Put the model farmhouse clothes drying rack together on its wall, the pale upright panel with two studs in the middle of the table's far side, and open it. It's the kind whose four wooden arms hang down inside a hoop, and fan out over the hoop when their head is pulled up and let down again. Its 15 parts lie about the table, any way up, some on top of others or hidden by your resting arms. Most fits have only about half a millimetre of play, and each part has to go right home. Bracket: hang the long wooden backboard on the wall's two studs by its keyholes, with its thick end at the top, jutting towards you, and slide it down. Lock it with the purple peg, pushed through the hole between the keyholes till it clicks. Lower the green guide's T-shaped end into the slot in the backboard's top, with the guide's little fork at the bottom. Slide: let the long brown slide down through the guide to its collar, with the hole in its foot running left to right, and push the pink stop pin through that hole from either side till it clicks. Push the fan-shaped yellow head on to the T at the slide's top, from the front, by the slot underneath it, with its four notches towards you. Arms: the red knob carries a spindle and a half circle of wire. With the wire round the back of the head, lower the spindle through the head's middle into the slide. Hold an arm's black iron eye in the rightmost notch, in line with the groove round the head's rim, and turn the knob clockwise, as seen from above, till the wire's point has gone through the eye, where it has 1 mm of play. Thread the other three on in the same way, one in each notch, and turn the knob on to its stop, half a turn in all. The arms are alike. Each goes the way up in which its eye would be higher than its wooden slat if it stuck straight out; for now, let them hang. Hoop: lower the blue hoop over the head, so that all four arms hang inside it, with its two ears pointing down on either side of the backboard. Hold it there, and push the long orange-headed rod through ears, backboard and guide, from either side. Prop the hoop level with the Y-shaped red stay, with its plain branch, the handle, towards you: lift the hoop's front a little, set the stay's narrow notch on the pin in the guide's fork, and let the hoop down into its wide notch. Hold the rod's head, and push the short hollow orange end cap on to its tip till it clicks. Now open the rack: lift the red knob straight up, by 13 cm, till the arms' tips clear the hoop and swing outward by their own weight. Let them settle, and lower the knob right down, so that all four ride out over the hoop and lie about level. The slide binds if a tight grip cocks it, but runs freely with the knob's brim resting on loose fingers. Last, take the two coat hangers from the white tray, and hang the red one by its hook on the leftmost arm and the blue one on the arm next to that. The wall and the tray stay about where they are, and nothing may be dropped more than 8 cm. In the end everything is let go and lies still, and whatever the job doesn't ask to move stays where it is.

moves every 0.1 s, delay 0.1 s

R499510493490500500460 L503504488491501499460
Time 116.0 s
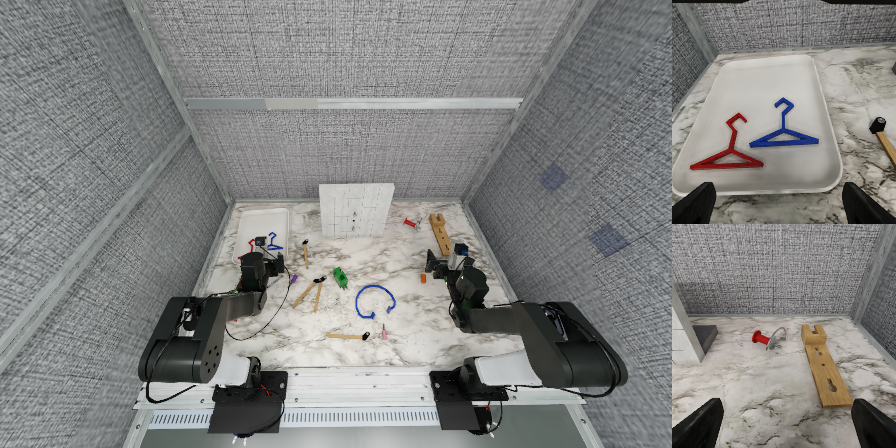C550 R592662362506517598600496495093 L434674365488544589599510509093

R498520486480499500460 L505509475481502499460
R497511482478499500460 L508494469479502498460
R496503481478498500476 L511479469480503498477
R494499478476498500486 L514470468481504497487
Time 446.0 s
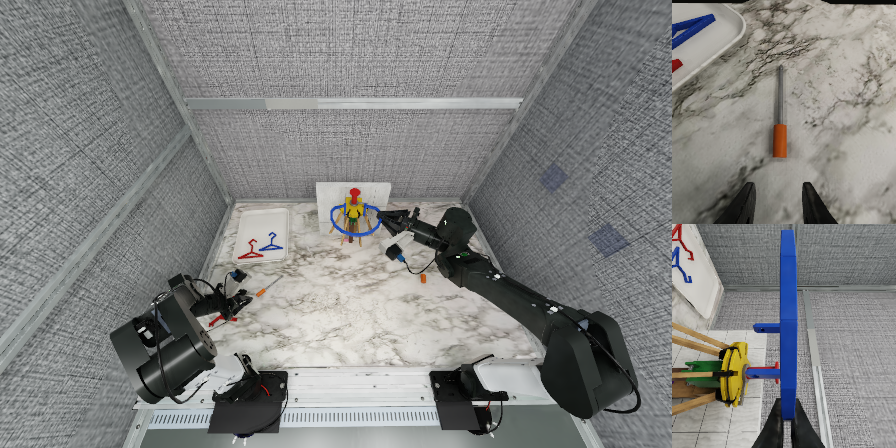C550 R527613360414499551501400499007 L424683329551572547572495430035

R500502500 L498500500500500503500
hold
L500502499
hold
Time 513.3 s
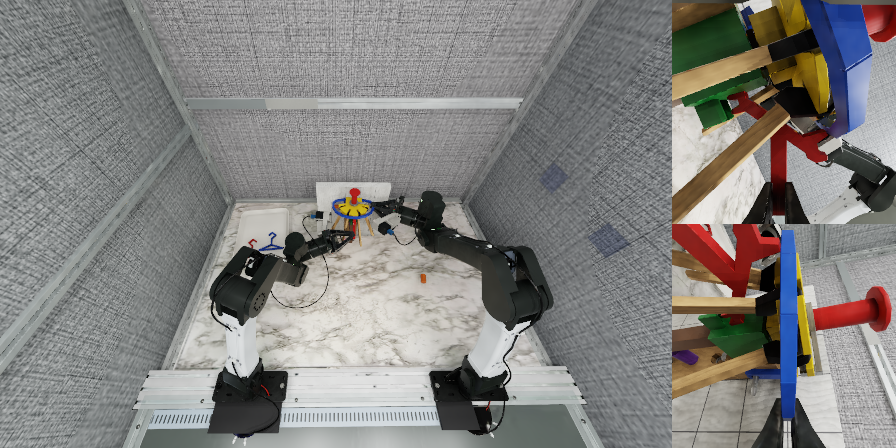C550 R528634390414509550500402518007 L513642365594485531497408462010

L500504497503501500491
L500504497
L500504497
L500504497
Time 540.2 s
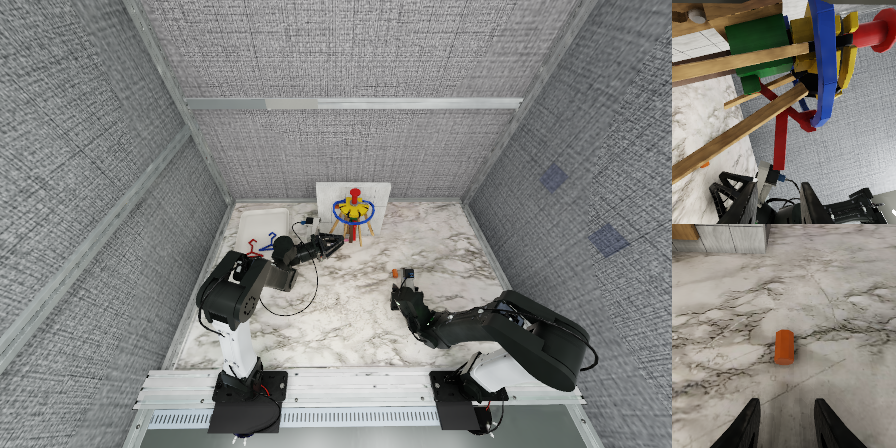C550 R556688343501553585600497501040 L505645361594490532497403476032

R498492504503501502500
R498494503
R498496502
R498496502
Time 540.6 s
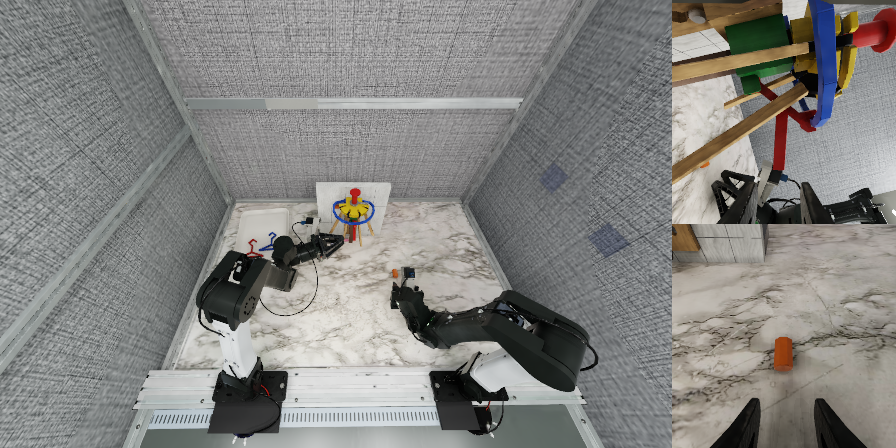C550 R556687343501551586600498500040 L505645361594490532497403476032

R498496502
R498497502
R499498501
hold
hold
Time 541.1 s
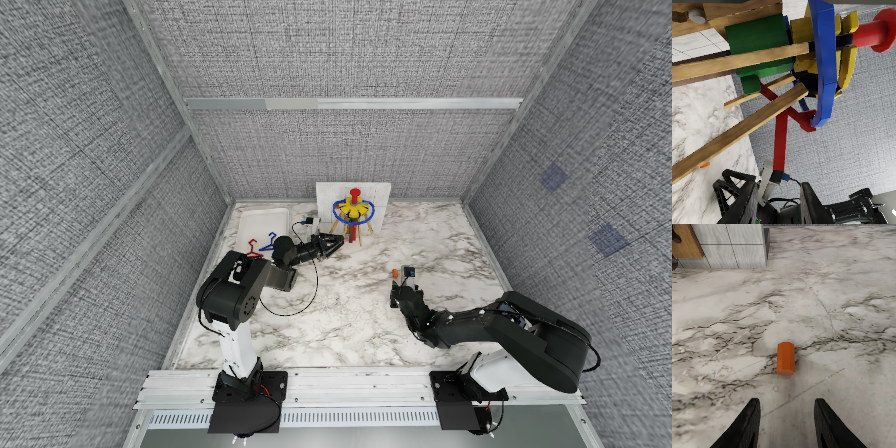C550 R555685344501550587600499500040 L505645361594490532497403476032

hold
R500502499
R500502499
R500502499
hold
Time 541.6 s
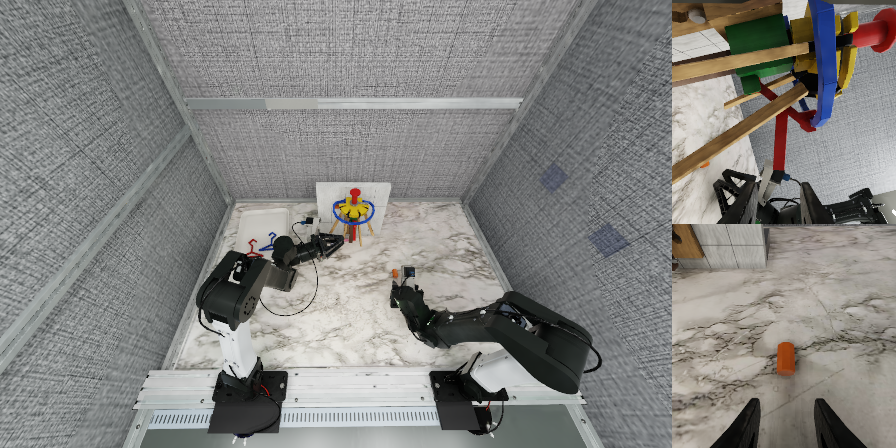C550 R555685344501550587600499500040 L505645361594490532497403476032

R497502510502499502500
R493503521504498504500
R494509526504499503500
R497512527503499502500
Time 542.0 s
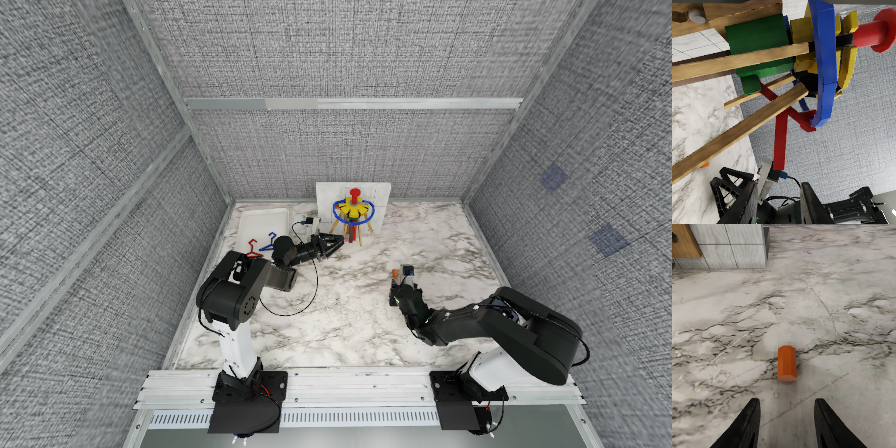C550 R555687347501550587600499499040 L505645361594490532497403476032

R497508521503499502500
R497504516502498502500
R496501511502498502500
R496502509502498502500
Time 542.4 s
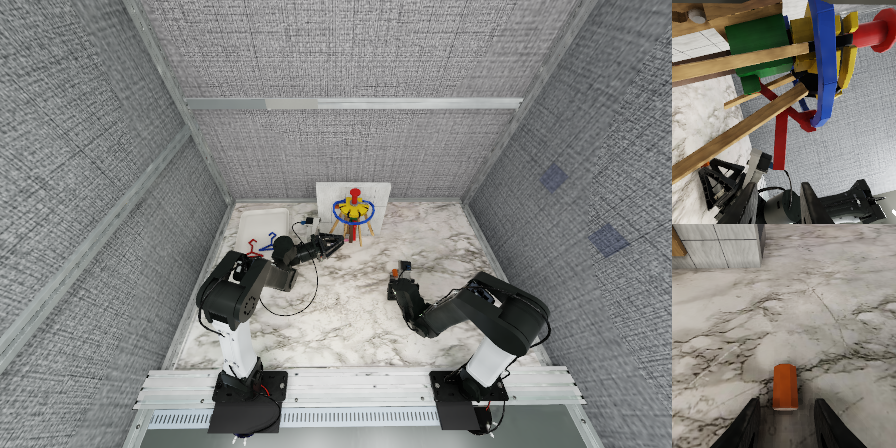C550 R555690353502549587600499498040 L505645361594490532497403476032

R498504507
R499505506
R499504505
R499503504
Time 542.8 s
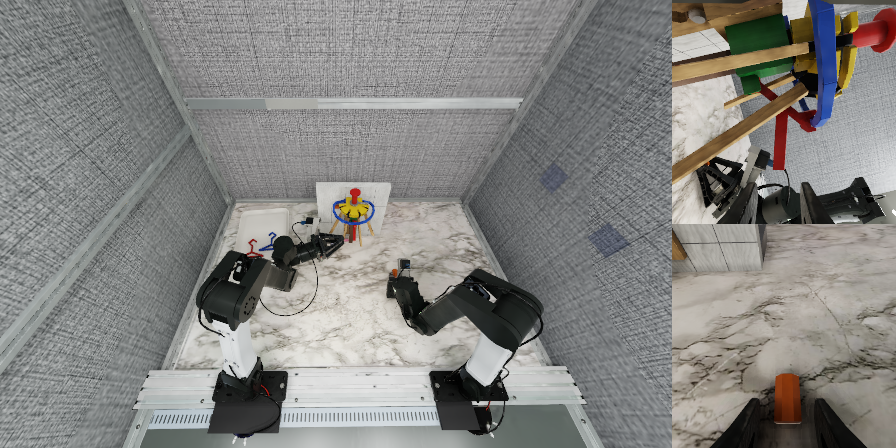C550 R555691355501549587600500499040 L505645361594490532497403476032

R499503503
R500502502
R499502501
R499502501
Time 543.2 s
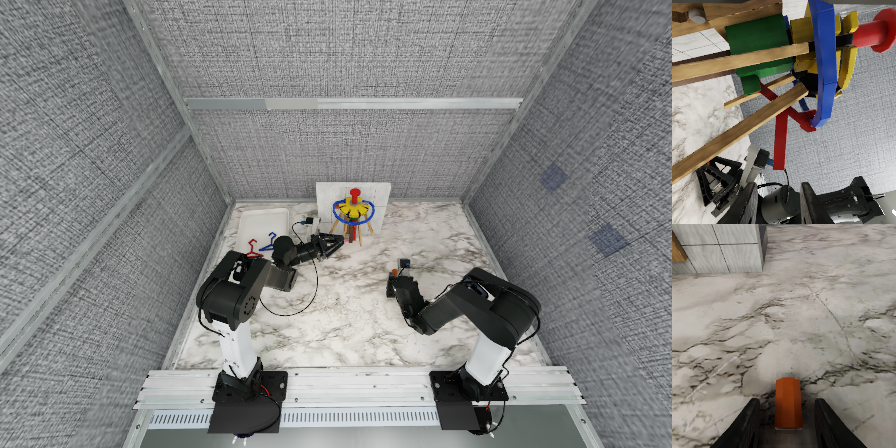C550 R555691355501548588600501499040 L505645361594490532497403476032

R499502501
R500502501
hold
hold
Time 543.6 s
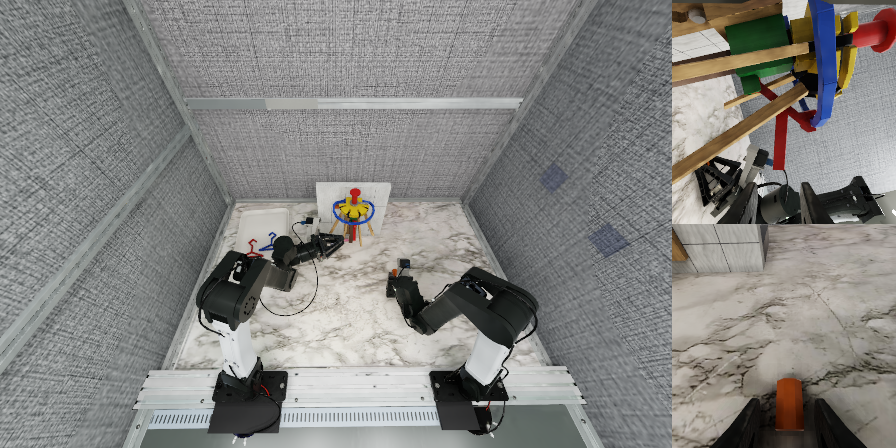C550 R555692355500548588600501500040 L505645361594490532497403476032

hold
R500501499499500499460
R501502499499500499460
R501502499499501499483
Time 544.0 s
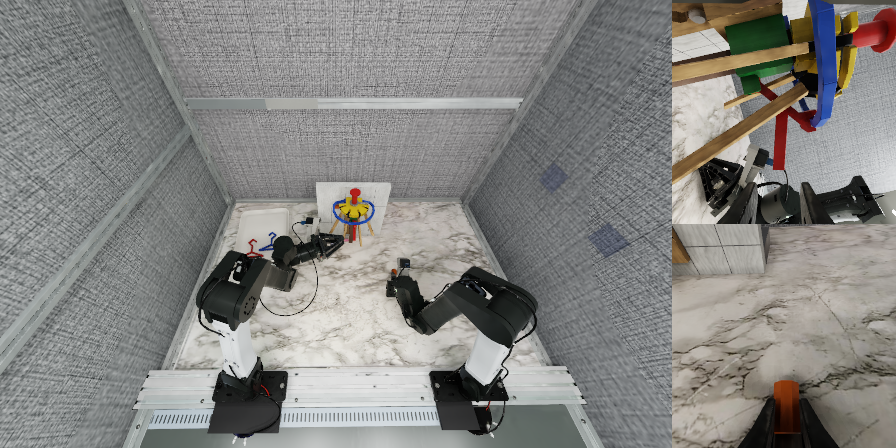C550 R555691356499548588600501500018 L505645361594490532497403476032

R501502499499501499484
R501502499499501499484
hold
hold
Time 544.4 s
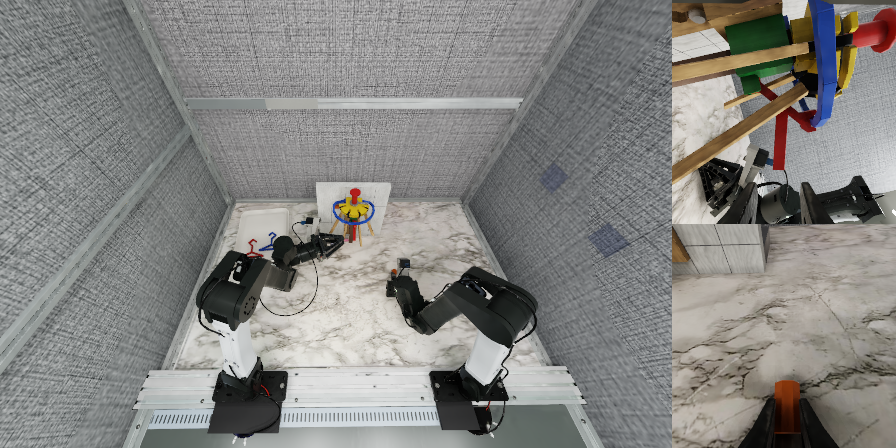C550 R555691356499548588600501500018 L505645361594490532497403476032

R501501499
R502501499
R502501499
R502501499
